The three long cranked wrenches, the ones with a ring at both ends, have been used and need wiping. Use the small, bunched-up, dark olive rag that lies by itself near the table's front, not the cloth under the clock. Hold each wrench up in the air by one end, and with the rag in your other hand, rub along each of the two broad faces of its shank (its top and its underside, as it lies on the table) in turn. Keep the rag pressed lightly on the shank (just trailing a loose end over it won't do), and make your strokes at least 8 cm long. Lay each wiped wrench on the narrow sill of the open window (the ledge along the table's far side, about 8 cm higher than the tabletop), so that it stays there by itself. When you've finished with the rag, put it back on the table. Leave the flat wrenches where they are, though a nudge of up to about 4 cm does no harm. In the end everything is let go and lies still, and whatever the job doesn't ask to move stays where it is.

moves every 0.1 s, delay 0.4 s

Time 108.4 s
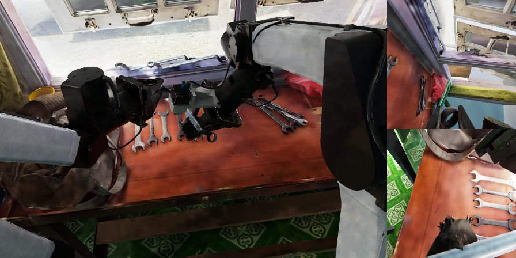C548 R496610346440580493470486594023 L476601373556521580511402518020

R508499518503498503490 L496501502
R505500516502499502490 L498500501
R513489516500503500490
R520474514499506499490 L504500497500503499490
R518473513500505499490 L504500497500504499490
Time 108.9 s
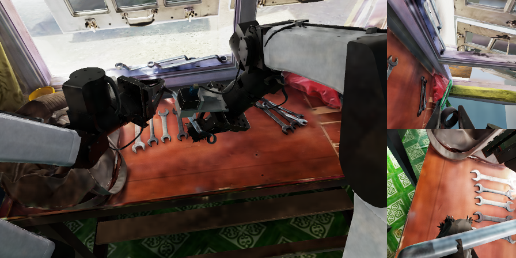C548 R498609345439579496470481594023 L476601373554521581512402518020

R512483508500503499490 L504500497500503499490
R505495501 L503500498
R502498501 L503500498
R501497504 L503499499
R501497505 L502499499
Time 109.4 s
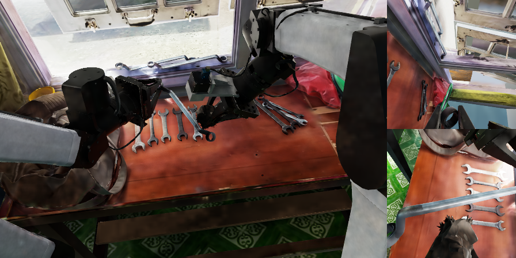C548 R504605350438579498474482595023 L474601374552522582512402518020

R501497504
R501499503
R501500502
hold
hold
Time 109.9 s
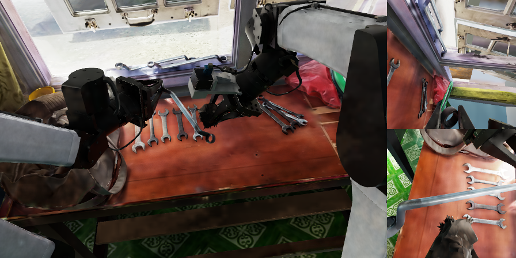C548 R504604350439579496474484595023 L475601373554522581512402518020

hold
hold
hold
R512491496500503499490
R522482491499505498490
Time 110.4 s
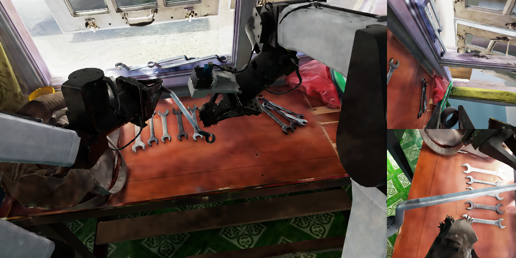C548 R504604350439579497474484595023 L475601373554521581512402517020

R526477488498506498490
R522472476500505498490
R514469464503504499490
R508474463503503500490
R506479458501503500490 L488502506496494502490
R507484458500505500490 L476503511491489504490
R506490462499505499490 L475503512490489504490
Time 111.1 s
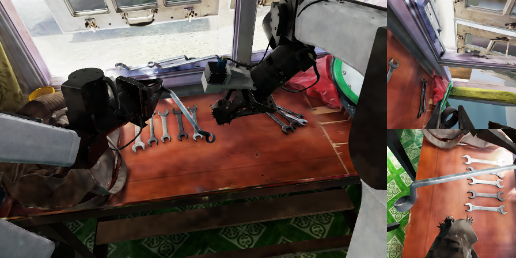C548 R512600348440580499480486597023 L475601373554521581512402518020

R507487460500506499490 L468498516490485505490
R507485460501506499490 L465498517489484505490
R506490465500505500490 L469500513489486505490
R506496472499504498490 L465501514487484505490
R506504478498504496490 L461502514486482506490
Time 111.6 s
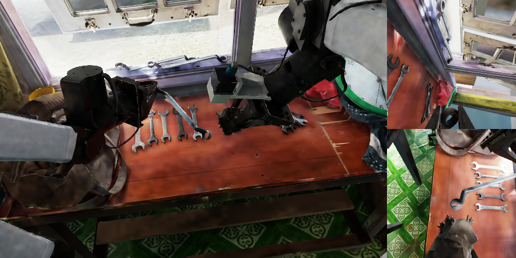C548 R514592333441580504482482597023 L471603375548529583513404526020

R506519494497502491490 L457501516485480507490
R504528507497501488490 L455503516484479507490
R502526512498500489490 L464508510485484506490
R501531520498499489490 L467513507485485505490
R502530526500499489490 L469514505485486505490
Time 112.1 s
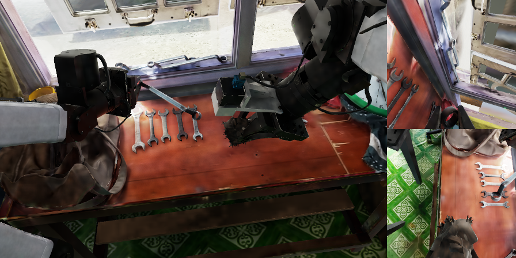C548 R516589324443582508485480597023 L459603381530542586512409540020

R501531532501498488490 L468510507485485505490
R500521526502498491490 L474504506489488505490
R500520527503497490490 L473504505489488505490
R500521528503496489490 L471506504488487505490
R499528533503495488490 L467506507487486505490
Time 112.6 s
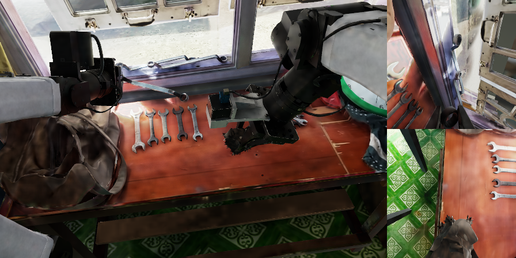C548 R517601329455589502481489598023 L447604386511555583509417555020

R499523525502496490490 L473504504489488504490
R501524524502497490490 L472505503489488505490
R500523526502496490490 L470506503487487505490
R499527529502496490490 L467505505486485506490
R500535525501496490490 L460506506484482507490
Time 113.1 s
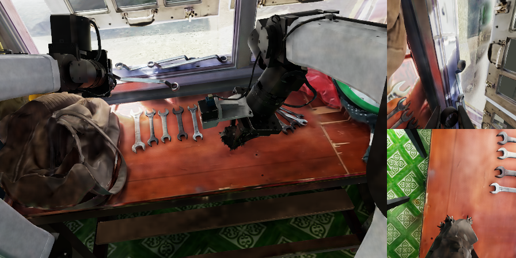C548 R517611340467594499476493597023 L438605390497564577504423564020

R501538520501496491490 L456507505482480507490
R501526514502497493490 L464507500485484506490
R499526510503498496490 L463509498484483507490
R498527507504498498490 L461511497482482507490
R498522504503498499490 L461512504482483507490
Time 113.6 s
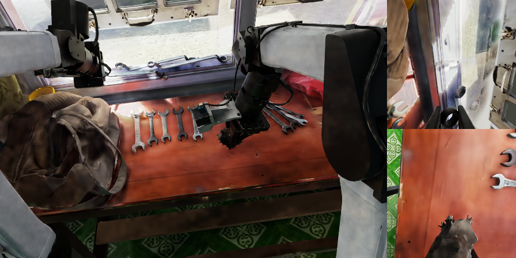C548 R517623350479598496472498596023 L429606396482572567497431573020

R499518498 L461517504483484507490
R499510497 L472516494485489505490
R499505496 L481517494488493504490
R499505495 L487516495491495503490
R499506494 L489514501494496503490
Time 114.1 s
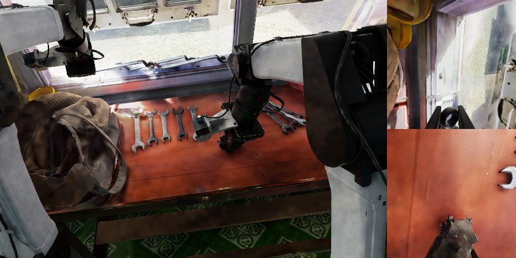C548 R517633354483598498470497595023 L417608403467578552486441580020

R499504494 L489512500494497503490
R500502496 L492509500495497503490
L494504500496498503490
L494501499497498503490
L496501498497497502490
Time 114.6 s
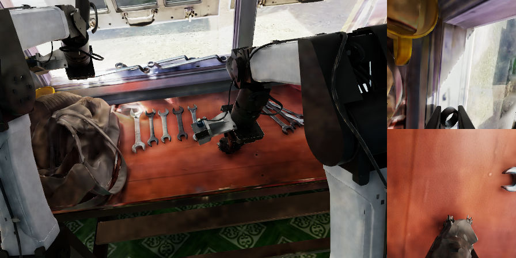C548 R517634353483599498470497595023 L413615405462582543482448583020

L499500500497497502490
L501500501497497502490
L501500500496497503490
L502501498495497503490
L501501496495497503490
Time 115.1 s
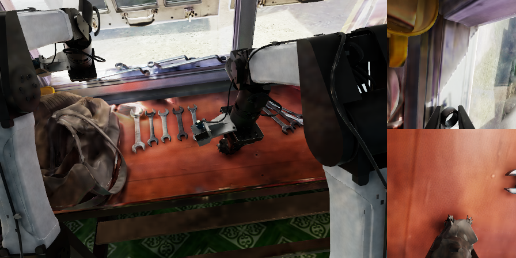C548 R517634353483599498469497595023 L413617407462582542481448583020

L500501494495498502490
L498501492495498502490
L497501492495498502490
L497501492495498503490
L497500492495499503490
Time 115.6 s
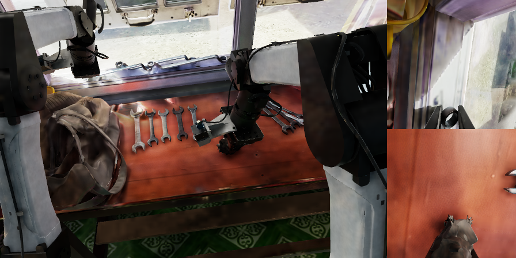C548 R517635353483599498469497595023 L414617410460581543479447582020

L497501493495499502490
L498502494496500502490
L499502496
L500502497
L501502499
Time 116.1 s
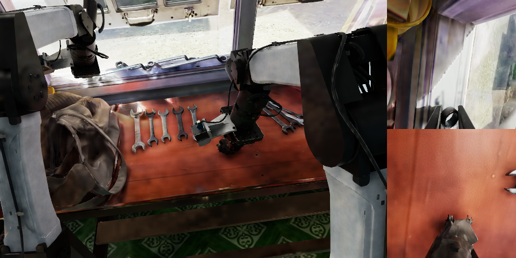C548 R517635353483599498469497595023 L413617409459582541479448583020

L501501500
hold
hold
hold
hold
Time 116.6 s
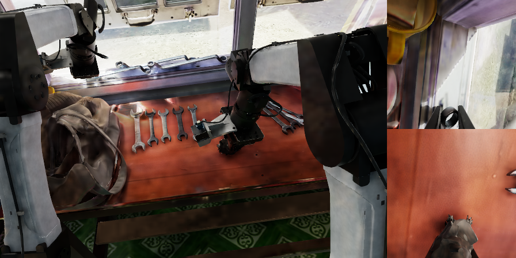C548 R517634353483599498469497595023 L413617408458582538479450584020

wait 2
R500500501500500500537 L500501500500500500514
R500500501500500500537 L500501500500500500511
R499500501500500500529 L500501500500500500509
R498499504
R498499505
R498499505
R498499505
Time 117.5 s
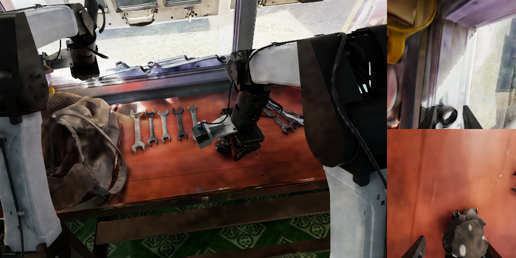C548 R517635352484599496469499595058 L413617408458582538479450584031

R498491505502500501512 L499496497
R498482505502500501512 L500491495
R498474505502500501517 L501481489500500500508
R498469504502500501511 L501471484500500500508
R500464501501500501514 L504465471
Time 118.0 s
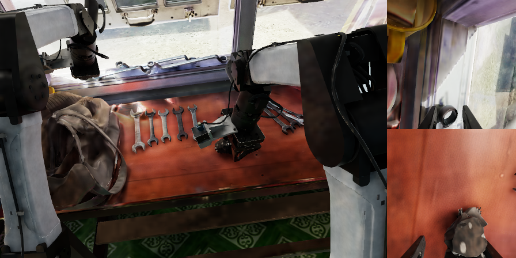C548 R517635351484599496469499595061 L413617408458582538479450584031

R502461498501500501508 L506460461
R502467497 L506465466
R504463495501500501505 L508463464
R507460493500500501505 L510464460
R509451493 L514462448
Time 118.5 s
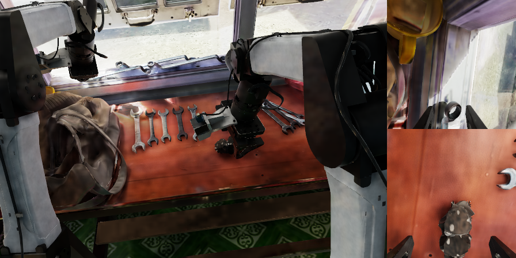C548 R517628353484599496469499595086 L414614404458583537479452585038

R511444491 L516454444
R514442488 L516451443502497499500
R515442485 L515454441501497499500
R511460485 L508471455499497499500
R506476487 L502487469498497500500
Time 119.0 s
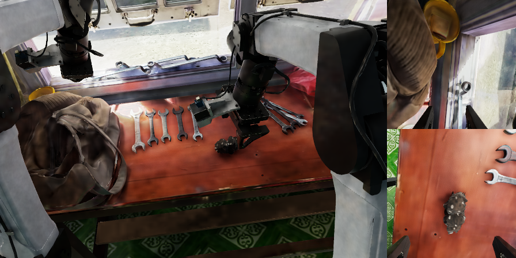C548 R518616352484599497468498595092 L418602389458582538481451585038

R503489489 L497498482497496500500
R502492493 L497502488497497500500
R501492497 L496499491499497500500
R501492498 L497498492
R500492500 L498498493
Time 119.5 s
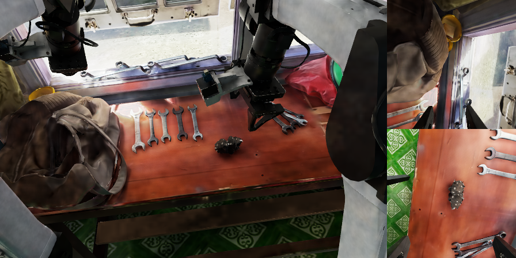C548 R521601350484599497468497595092 L424588376459581541481448584038

R500493500 L499497495
R499494500 L499496497
R499496500 L499495498
L500497499
hold
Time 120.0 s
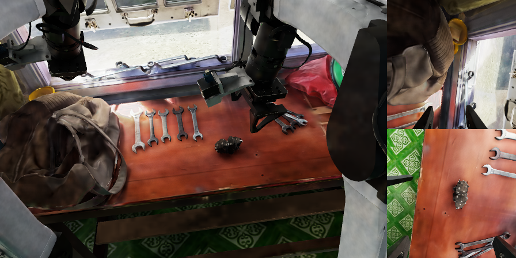C548 R522601349484599496468499595092 L423590373458582538480451584038

hold
R500502500
R500502500
hold
hold
